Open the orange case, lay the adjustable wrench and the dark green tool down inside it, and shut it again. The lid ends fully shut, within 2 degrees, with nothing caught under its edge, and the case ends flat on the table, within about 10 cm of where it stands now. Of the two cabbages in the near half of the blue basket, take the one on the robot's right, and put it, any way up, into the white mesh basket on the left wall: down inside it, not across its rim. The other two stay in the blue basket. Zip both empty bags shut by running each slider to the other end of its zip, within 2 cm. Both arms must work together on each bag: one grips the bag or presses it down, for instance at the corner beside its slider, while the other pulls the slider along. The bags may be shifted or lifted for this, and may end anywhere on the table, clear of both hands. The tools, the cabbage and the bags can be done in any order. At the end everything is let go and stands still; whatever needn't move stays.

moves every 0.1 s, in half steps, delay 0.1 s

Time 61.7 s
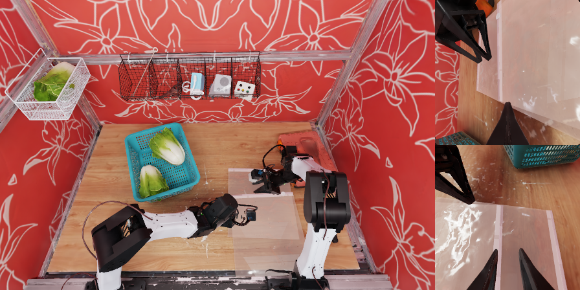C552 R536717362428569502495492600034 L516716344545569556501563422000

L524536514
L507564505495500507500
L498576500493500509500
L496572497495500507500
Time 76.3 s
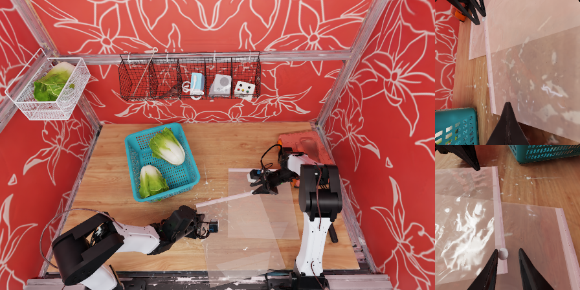C552 R535723364426567494491499600034 L484724337547567558503564423000

R499498508507498497500 L489518492495500507500
R499470506508500487500 L485502490495498505500
R500440502510502477500 L482488485495500505500
R503414505513502466500 L478472483495500507500
R497388504513502466500 L480458485
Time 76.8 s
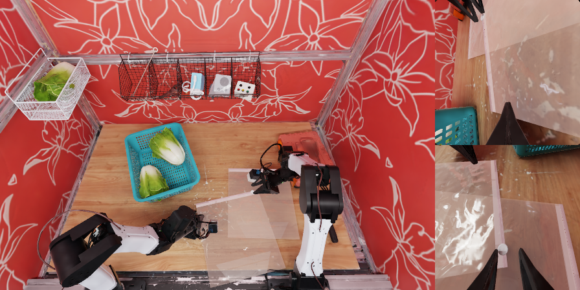C552 R538722364433574496492498600034 L482724336546569556502563422000

R501396522511504471491 L495428495
R505416535506504477491 L509400505507498493500
R507440531500504484494 L524386516512498488500
R512460530496504485490 L557372525517498478500
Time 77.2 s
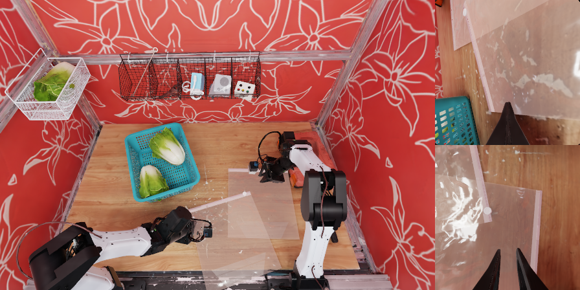C552 R545712373454589506493490599026 L475724330537579549495554416000

R493478507490502496491 L567378535523498471500
R496482514491502495495 L586372535523498467500
R484476502491500503500 L575384538526496465500
R486470514495500503500 L583376539526496464500
